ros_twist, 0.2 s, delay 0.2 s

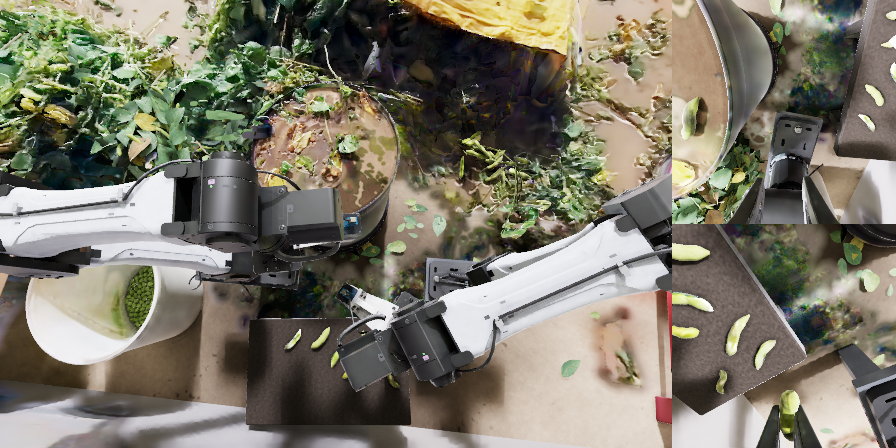R -94 -67 262, 0 3 -100, 88 -47 -1, 11. L 23 116 366, 5 -7 -100, -98 -18 -4, 28. Camera -71 5 927, 22 7 -97, 9 -99 -6

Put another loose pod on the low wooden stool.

right_twist: {linear: {x: -0.129, y: 0.012, z: -0.073}, angular: {x: -0.09, y: 0.02, z: -0.41}}
right_gripper: {position: 0.010}
left_twist: {linear: {x: 0.122, y: -0.035, z: 0.004}, angular: {x: 0.21, y: 0.04, z: -0.23}}
left_gripper: {position: 0.029}
